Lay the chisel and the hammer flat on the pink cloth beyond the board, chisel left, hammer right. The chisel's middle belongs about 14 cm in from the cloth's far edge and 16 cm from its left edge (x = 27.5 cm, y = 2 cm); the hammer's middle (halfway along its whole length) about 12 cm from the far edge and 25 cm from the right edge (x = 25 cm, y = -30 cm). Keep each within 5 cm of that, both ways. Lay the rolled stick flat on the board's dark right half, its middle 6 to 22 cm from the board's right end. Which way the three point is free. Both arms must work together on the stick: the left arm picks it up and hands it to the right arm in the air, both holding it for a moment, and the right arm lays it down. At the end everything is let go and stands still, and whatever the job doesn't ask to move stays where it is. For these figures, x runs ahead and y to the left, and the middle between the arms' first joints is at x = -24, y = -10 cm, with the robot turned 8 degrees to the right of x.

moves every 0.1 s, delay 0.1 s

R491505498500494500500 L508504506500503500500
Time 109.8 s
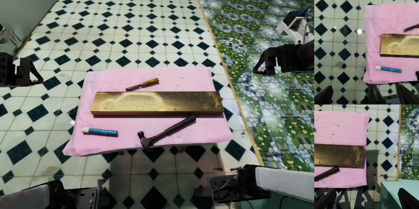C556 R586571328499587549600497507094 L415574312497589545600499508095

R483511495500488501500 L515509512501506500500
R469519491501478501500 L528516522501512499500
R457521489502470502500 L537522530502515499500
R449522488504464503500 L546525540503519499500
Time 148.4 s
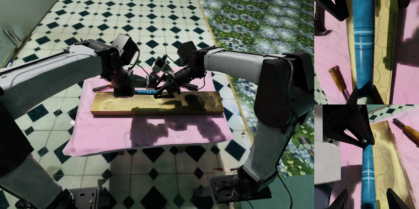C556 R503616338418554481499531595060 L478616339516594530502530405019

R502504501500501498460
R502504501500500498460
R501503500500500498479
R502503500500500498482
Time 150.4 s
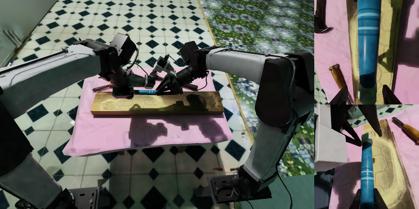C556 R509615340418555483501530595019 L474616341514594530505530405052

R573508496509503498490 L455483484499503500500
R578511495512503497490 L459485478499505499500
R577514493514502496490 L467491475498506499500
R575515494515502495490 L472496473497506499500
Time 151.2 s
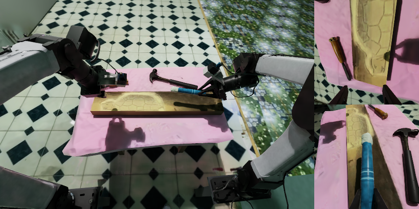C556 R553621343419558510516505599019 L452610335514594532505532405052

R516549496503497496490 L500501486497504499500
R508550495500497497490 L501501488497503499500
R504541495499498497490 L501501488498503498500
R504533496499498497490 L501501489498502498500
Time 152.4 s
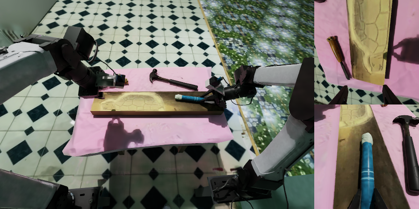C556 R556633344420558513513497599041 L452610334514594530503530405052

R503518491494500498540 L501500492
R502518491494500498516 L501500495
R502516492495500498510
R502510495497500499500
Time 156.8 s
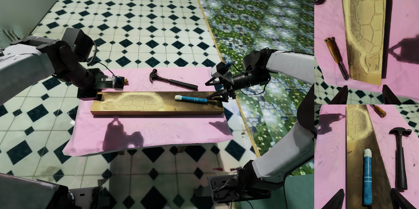C556 R557616343421561511512499599071 L452610332515594530503530405052

hold
hold
hold
hold
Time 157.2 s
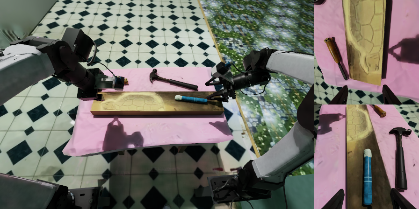C556 R557616343421561511512499599071 L452610332515594530503530405052

hold
hold
hold
hold
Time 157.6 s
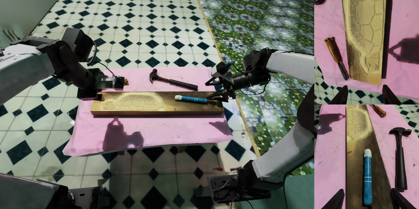C556 R557616343421561511512499599071 L452610332515594530503530405052

done
